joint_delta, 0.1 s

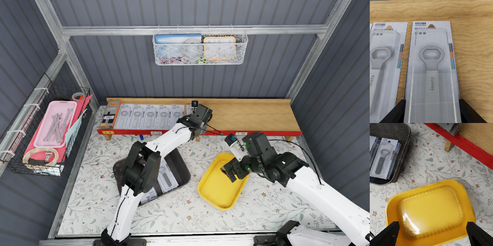R joints 33 66 56 -44 -4 -4, 256 -126 194, 46 38 -80, 61 -79 -3, 87. L joints -37 131 110 -32 -25 -25, 505 6 115, 69 -1 -73, -4 -100 -3, 67. Camera -107 54 902, 62 -1 -78, -2 -100 -1

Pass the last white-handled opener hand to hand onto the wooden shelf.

R511500495511506491501 L504496482529504503486
